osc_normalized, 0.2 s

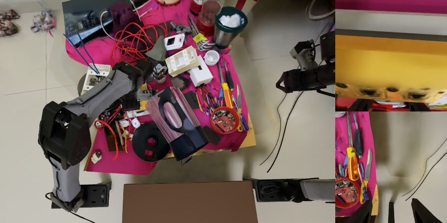R 367 -365 189, 29 2 -96, 8 -100 0, 59. L 364 219 26, 0 26 -97, -98 -21 -5, 55. Camera 113 63 730, 29 -2 -96, -3 -100 1

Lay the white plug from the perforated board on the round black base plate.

[0.000, 0.000, 0.000, 0.000, 0.000, 0.000, -0.30, 0.007, -0.001, 0.006, 0.000, -0.014, 0.000, 0.20]
